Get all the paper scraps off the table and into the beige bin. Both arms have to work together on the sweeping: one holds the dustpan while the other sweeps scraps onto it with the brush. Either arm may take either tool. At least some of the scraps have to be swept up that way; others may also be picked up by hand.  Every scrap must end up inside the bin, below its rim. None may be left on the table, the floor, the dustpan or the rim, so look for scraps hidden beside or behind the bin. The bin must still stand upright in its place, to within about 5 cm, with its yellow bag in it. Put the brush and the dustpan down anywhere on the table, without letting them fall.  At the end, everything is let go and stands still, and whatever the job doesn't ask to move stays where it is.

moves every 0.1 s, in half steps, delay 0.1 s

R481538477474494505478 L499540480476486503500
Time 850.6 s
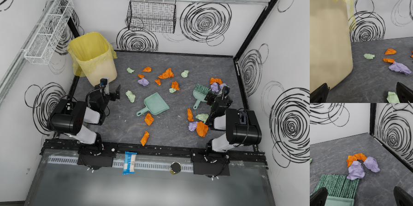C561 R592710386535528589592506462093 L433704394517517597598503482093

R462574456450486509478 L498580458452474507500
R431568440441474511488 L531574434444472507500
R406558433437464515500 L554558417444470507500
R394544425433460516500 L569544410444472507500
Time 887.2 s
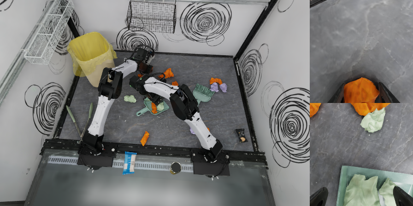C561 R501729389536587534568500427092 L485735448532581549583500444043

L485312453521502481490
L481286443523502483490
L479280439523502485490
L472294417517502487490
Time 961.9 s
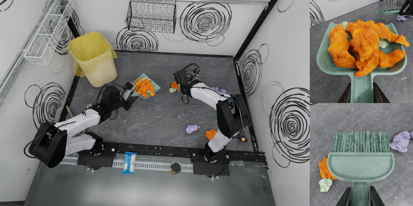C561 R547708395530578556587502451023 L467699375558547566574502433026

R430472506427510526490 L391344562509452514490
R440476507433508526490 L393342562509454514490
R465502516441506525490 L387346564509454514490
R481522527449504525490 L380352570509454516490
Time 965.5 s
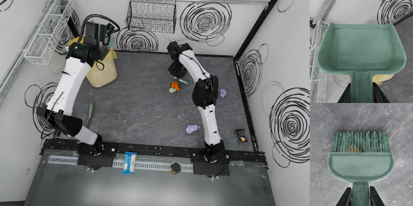C561 R531710410507599510585500447023 L430641402472553580575564484026

R500496502 L625550401536494422490
R498496502 L619566408526500429490
R498496502 L608584412517508439490
R500496502 L600592415509512445490
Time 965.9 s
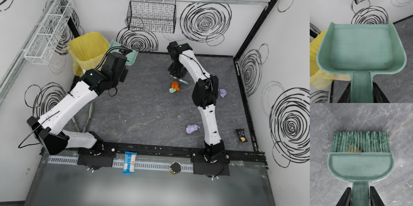C561 R531710410507599511585500447023 L457660382498554584592534480026

L596596419505516450490
L598598421501520452490
L604600422497524452490
L610602422493528452490
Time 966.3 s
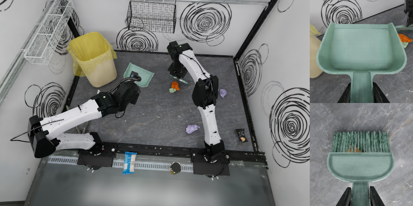C561 R531710410507599511585500447023 L470681368516557581593520468026

L612604424492528454490
L616608426490528458490
L603616433486526469490
L587620437485524479490
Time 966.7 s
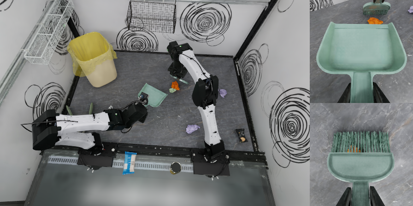C561 R531710410507599511585500447023 L485706354537561570587505450026

L557596471487512485490
L538574498491500486490
L527538513499496486490
L521518515505494486490
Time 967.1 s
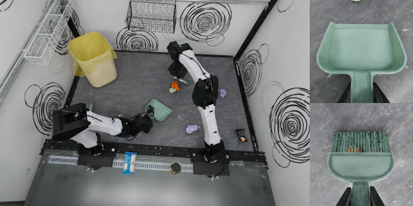C561 R531710410507599511585500447023 L491727348541568560582500443026

L511510511507496490490
L505512510508496494490
L498514508508496498490
L492518506506496502490
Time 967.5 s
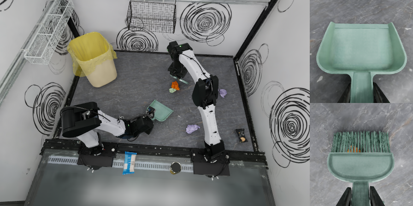C561 R531710411507599511585500447023 L493731348544566561583496444026

L488514505504496504490
L486510505504496506490
L486508503502498508490
L486508501502498508490
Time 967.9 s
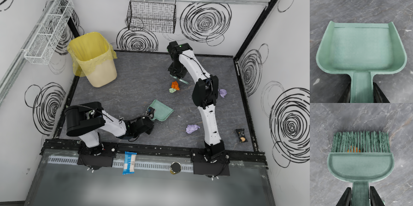C561 R531710411507599511585500447023 L493732349545565562583495444026

L486508501502498508490
L486508501502498508490
L486508503502498508490
L486508503502498508490
L488506501502498506490
L492504500
